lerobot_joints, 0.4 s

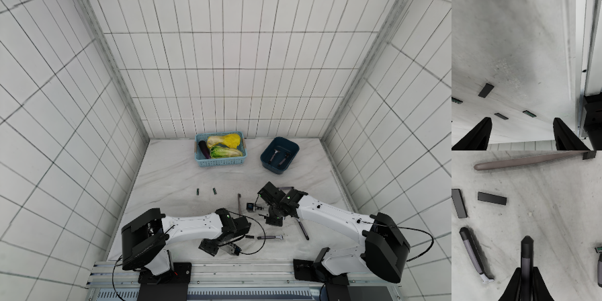R joints 51 80 51 -47 5 -35, 202 -121 80, 22 11 -97, 96 -19 20, 12. L joints -69 90 53 -67 -13 43, 107 136 61, 13 30 -95, -92 39 0, 61. Camera -118 61 892, 65 0 -76, 0 -100 -1
{"right_j1.pos": 51.0, "right_j2.pos": 80.0, "right_j3.pos": 50.7, "right_j4.pos": -47.4, "right_j5.pos": 4.7, "right_j6.pos": -35.4, "right_grip.pos": 13, "left_j1.pos": -68.7, "left_j2.pos": 90.0, "left_j3.pos": 53.1, "left_j4.pos": -66.8, "left_j5.pos": -13.3, "left_j6.pos": 42.7, "left_grip.pos": 67}

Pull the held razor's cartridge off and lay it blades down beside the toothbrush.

{"right_j1.pos": 49.4, "right_j2.pos": 77.8, "right_j3.pos": 39.2, "right_j4.pos": -34.2, "right_j5.pos": -3.6, "right_j6.pos": -45.9, "right_grip.pos": 0, "left_j1.pos": -68.6, "left_j2.pos": 88.5, "left_j3.pos": 53.0, "left_j4.pos": -65.3, "left_j5.pos": -14.1, "left_j6.pos": 43.6, "left_grip.pos": 67}
